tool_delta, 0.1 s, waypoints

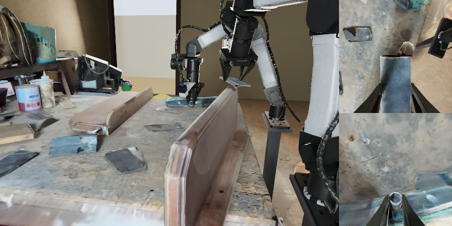R 102 290 1146, -3 100 -1, -87 -2 48, 23. L 207 130 834, -4 92 40, 99 -2 15, 50. Camera 354, 0 29 96, 100 0 0

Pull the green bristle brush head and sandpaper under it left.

R519480501511506497487 L516501507502504501490
